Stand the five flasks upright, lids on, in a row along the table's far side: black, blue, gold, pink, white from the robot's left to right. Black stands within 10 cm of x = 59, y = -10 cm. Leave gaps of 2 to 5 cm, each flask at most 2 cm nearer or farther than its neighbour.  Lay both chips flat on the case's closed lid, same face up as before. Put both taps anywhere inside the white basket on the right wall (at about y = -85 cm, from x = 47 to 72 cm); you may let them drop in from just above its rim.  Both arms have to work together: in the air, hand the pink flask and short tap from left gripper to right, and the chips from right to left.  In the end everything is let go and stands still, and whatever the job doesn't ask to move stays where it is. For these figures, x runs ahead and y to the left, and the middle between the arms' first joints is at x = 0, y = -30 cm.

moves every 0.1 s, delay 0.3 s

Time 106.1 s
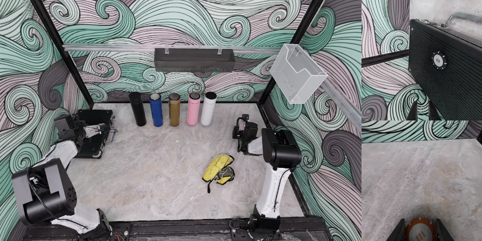C551 R592701406506546589600500493038 L388670379481558579513582444014

R403482463496450501490 L567505492510529498527
R395475463498446501490 L586505495514538496517
R395471463499445501490 L598506498516545494500
R396473459498445501490 L603503495518548492500
R398472456498446501490 L604499493519550490500
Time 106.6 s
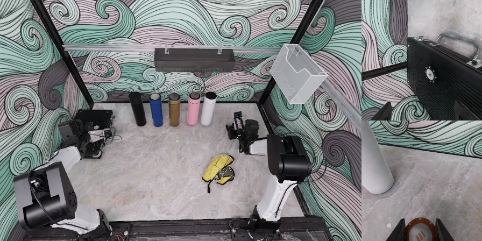C551 R571690399473545585595500531038 L398673377496555584507584446077

R401480450495446501490 L605494492519550489500
R403489445493447501490 L604489491520551488500
R411491443491451501490 L603488487519551487500
R417497442489454500490 L601487484518551486500
R439505449488464499490 L599486482517550486500
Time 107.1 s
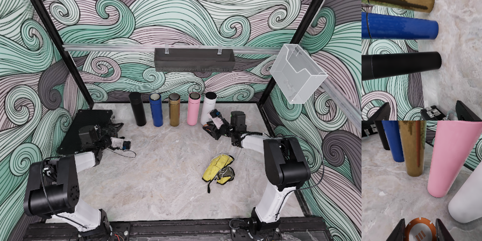C551 R534677388427544553558497582038 L435676378550535579490593465079

R457507457488473499490 L598487478515550486500
R479510467489483500490 L594491476512547486500
R490511477490490500490 L590494475509545488500
R494508486494494501490 L575499481501529492500
R494503492498495502490 L562502487494515497500
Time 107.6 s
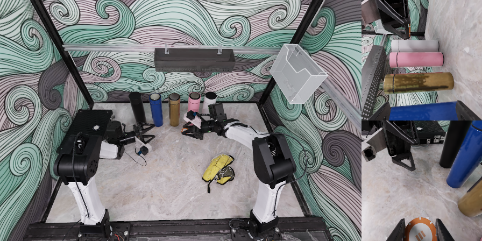C551 R506671375412545514515497599038 L475675377592511537492599492079

R494502493498496502490 L542503492491504500500
R494503493497496502490 L530505500491499501500
R494503492496496502490 L516509503491497501500
R495504492496496502490 L508511503492496502500
R495504492496496502490 L505508498495498501500
